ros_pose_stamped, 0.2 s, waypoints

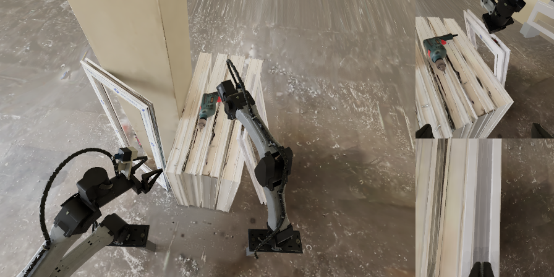R 481 -182 812, 50 -38 -78, -17 -92 34, 4. L 178 154 910, 69 -68 -26, -63 -73 26, 81. Camera -118 -38 1593, 51 1 -86, 3 -100 1
right_pose: {position: {x: 0.4811, y: -0.1822, z: 0.8123}, orientation: {x: 0.942, y: -0.037, z: 0.273, w: 0.191}}
right_gripper: {position: 0.0042}
left_pose: {position: {x: 0.1784, y: 0.1538, z: 0.9099}, orientation: {x: 0.767, y: -0.199, z: 0.528, w: 0.305}}
left_gripper: {position: 0.0815}

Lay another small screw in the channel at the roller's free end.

right_pose: {position: {x: 0.4896, y: -0.1862, z: 0.8169}, orientation: {x: 0.934, y: -0.048, z: 0.292, w: 0.198}}
right_gripper: {position: 0.0000}
left_pose: {position: {x: 0.1783, y: 0.1537, z: 0.9097}, orientation: {x: 0.768, y: -0.199, z: 0.527, w: 0.305}}
left_gripper: {position: 0.0818}
